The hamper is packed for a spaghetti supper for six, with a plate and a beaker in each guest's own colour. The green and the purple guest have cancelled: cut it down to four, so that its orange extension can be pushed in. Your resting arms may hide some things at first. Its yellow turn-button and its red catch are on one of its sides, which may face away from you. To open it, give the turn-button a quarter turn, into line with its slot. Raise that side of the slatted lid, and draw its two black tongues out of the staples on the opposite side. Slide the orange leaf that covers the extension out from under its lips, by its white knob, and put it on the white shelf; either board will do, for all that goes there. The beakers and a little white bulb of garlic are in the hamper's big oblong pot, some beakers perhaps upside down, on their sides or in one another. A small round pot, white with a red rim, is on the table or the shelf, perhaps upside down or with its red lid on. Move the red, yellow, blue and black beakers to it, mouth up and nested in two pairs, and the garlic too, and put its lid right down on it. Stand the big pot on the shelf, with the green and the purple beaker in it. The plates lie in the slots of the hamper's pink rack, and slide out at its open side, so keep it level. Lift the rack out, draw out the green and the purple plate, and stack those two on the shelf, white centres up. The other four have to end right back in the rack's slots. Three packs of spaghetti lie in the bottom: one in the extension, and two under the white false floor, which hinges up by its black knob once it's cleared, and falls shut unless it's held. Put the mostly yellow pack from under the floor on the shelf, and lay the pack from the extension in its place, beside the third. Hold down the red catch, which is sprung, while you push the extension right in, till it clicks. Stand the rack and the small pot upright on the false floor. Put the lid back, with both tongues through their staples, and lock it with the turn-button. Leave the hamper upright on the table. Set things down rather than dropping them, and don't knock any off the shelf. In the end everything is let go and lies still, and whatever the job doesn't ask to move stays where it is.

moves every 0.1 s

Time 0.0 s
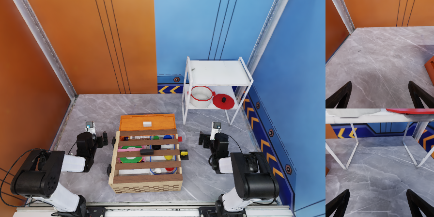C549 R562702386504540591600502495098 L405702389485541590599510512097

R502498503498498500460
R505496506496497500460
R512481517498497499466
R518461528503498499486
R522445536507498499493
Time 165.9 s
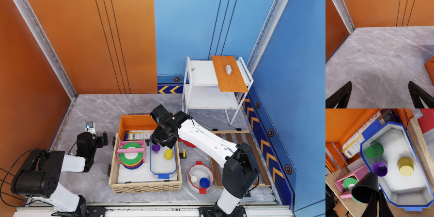C549 R493681359472594521582535454004 L405703389485541590599510512097

hold
R501502500
R501503500
R500503500
R500503500
R510501489499500499500
R521499479497500498500
R530497468497500497500
R536493462497500497500
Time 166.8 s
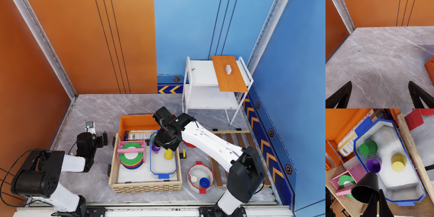C549 R498680354473594520582533454004 L405703389485541590599510512097

R536492460497500498500
R529497469497500498500
R529500470497499497500
R531501469497499497500
R537500465496499497500
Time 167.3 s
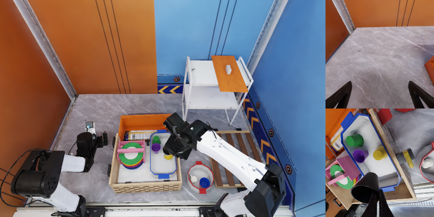C549 R508676343474595519583532454004 L405703389485541590599510512097

R530499472497499498500
R530501472496498498500
R532505470495496497500
R533508469494496497500
R534508475497496499500
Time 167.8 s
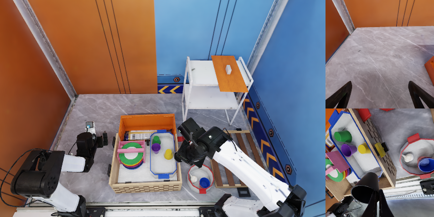C549 R520674334474595518583532455004 L405703389485541590599510512097

R533510482499496500500
R535519488498497499500
R535524491496497497500
R531528495495497496500
R527529498496496496500
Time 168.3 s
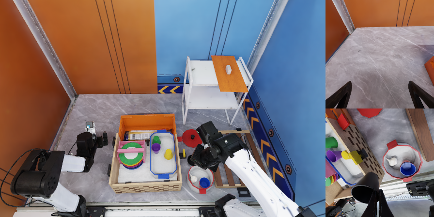C549 R534679332476596517583529452004 L405703389485541590599510512097

R522526498496496497500
R520524498497497498500
R516520499498497499500
R514519499498497499500
R512517499498497499500
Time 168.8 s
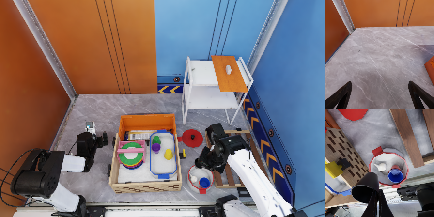C549 R542686332480597513584524451004 L405703389485541590599510512097

R510517499498498500500
R506514498
R505514498
R505513498498498500500
R504513497
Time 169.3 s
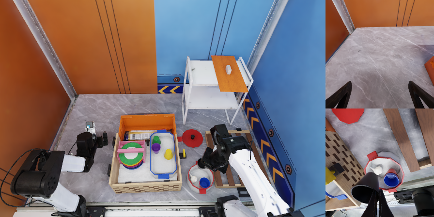C549 R545689333481597513585523452004 L405703389485541590599510512097

R504513497497499500500
R505513497497500500500
R504512497497500500500
R504512496497501500500
R504512495496501501500
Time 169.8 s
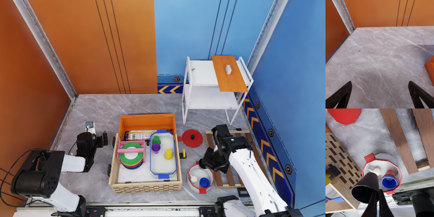C549 R547690333481597512585522452004 L405703389485541590599510512097

R504512495496501501500
R502511495497501501500
R499509495
R498508495
R498507495
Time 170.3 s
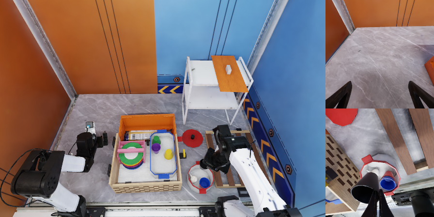C549 R548691333482598511584521450004 L405703389485541590599510512097

R499507495
R499506495
R499503497
hold
hold
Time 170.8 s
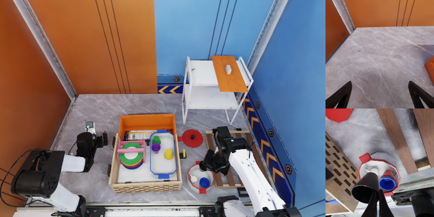C549 R548693332481598509584521450004 L405703389485541590599510512097

hold
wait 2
R501510506499500498500
R502519512500501497500
R502526512498501497500
R502527511499501497500
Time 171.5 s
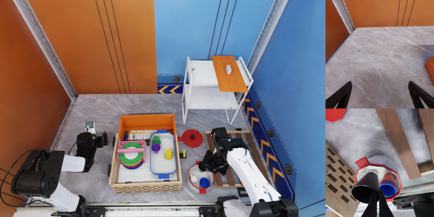C549 R548699333481598507584520449004 L405703389485541590599510512097

R502523509
R502521507501501497500
R502519505
R502518504
R502516503
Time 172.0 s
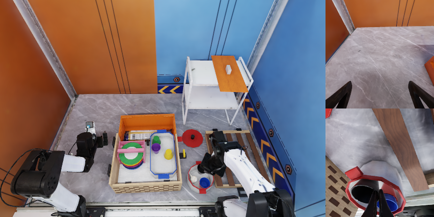C549 R548707334481598507584519449004 L405703389485541590599510512097

R502515503
R502510503
R502509503
R502509503
R502508502
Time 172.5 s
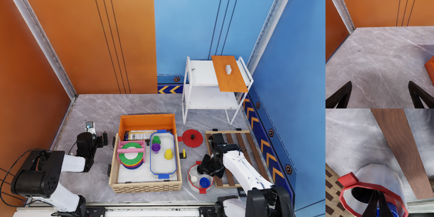C549 R548710334481598507584520449004 L405703389485541590599510512097

R502507499498500498500
R503506497497500497500
R503507494496500497500
R503507493496500497500
R503505494497500497500
